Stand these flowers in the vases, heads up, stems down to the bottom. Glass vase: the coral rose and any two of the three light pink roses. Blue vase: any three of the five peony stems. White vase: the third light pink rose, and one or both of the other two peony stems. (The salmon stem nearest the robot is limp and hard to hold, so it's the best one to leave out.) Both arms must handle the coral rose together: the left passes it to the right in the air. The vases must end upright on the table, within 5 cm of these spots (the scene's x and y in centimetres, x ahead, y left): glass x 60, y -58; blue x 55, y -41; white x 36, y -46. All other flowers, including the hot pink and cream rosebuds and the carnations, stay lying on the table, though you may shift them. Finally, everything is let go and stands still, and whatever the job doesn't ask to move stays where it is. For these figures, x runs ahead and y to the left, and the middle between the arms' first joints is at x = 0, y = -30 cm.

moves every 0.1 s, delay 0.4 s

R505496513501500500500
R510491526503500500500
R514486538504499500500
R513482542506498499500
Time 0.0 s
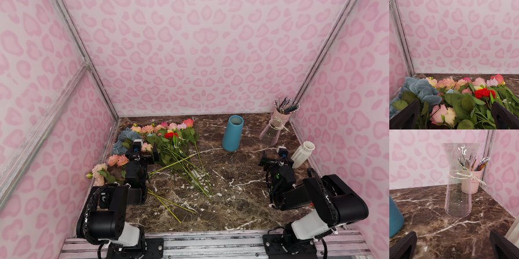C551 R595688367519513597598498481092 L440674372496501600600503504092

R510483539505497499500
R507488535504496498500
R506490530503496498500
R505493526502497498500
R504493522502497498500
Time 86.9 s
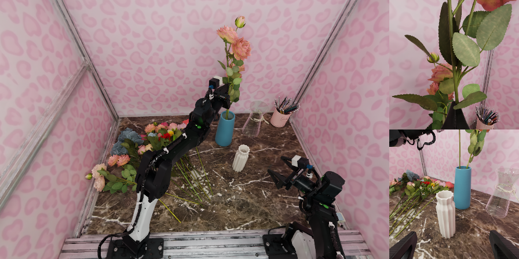C551 R582667340436510576577501564091 L536617408554468577580491440000

L496516508498499497500
L496513508498499496500
L496510506499499496500
L496509506499499497500
L496509506499499497500
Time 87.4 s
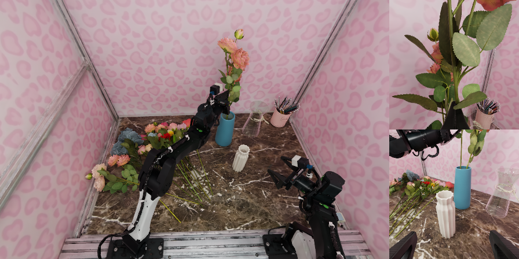C551 R582667340436510576577501564091 L537628411555473579579488440000

L496509506499499497500
L496511507499499497500
L496512507499499497500
L496509506499499497500
L495506505499499497500
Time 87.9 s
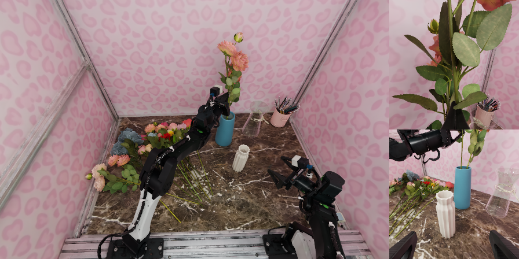C551 R582667340436510576577501564091 L538631412555475579579487440000

L494502504500499497530
L494501504500499497530
L494501504500499496520
L494501504500499497500
L495502504
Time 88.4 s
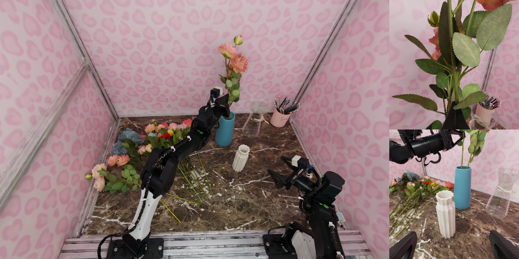C551 R582667340436510576577501564091 L538634412556476580579486441000

L497504503
L500504502
L501504501
L501502500
hold
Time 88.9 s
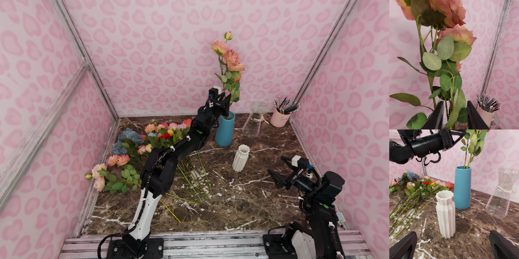C551 R582667340436510576577501564091 L537633413555474580579485441030

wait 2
L492497489
L484495478
L476489467500500500500
L469464459503499497500
L473446465507499494500
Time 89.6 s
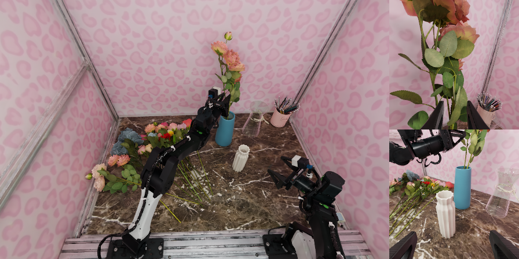C551 R582667340436510576577501564091 L536635413554475580579484441030

L476446471504497494500
L478460478498494496500
L480481483488492499500
L482492487482490501500
L480500490478489502496
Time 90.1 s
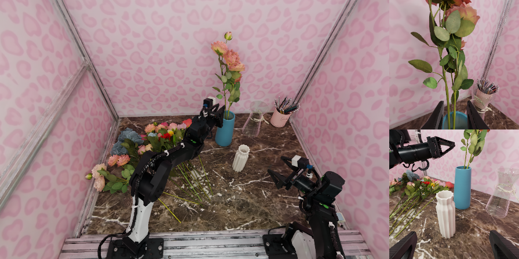C551 R582667340436510576577501564091 L530641403555483582580483442030

L480507489476488503500
L475511488475488504500
L471511488476487503500
L467511486477487503500
L464511485478487502500
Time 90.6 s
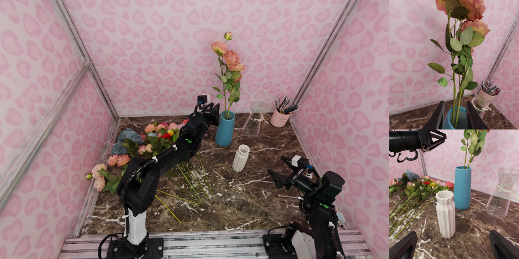C551 R582667340436510576577501564091 L522638399546496589586475455027

L462513484478487502495
L459513486479487501495
L466505489485489501500
L466505488486489501500
L466505487486490501500
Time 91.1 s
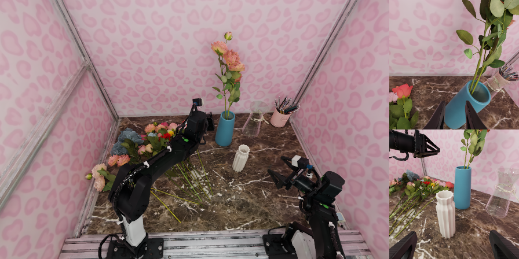C551 R582667340436510576577501564091 L513650396532528590592469477025

L469501488489491500500
L466502489489490500500
L466504488488490500500
L468504488488491500500
L467508488487490501500
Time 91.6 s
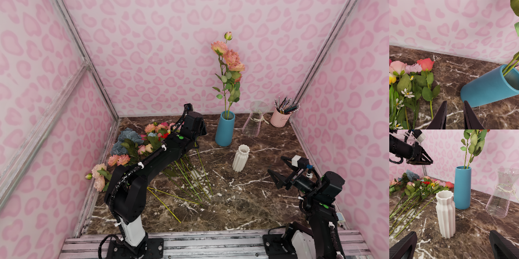C551 R582667340436510576577501564091 L501663393519551584595469497022

L467511487487491501500
L471510488488492501500
L471515489486492501495
L471520488484492501495
L474521489485492501500
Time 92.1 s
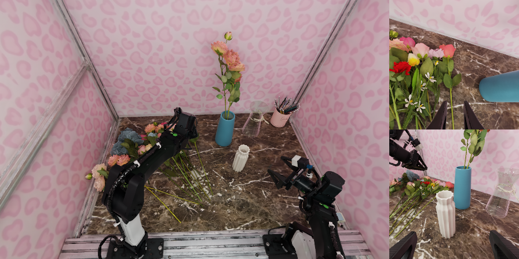C551 R582667340436510576577501564091 L489672390508565575595472514022

L473526490483492502500
L473529489482492502500
L477524491484493502500
L477525490483492502500
L480522490483492502500
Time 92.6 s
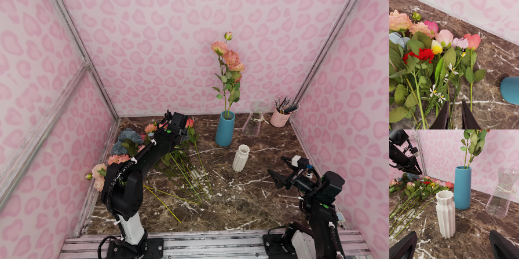C551 R582667340436510576577501564091 L478680387499577564593477529017

L482520491484493501500
L484518490485493501500
L487515490486494501500
L490511492488495502500
L492508492489496502500
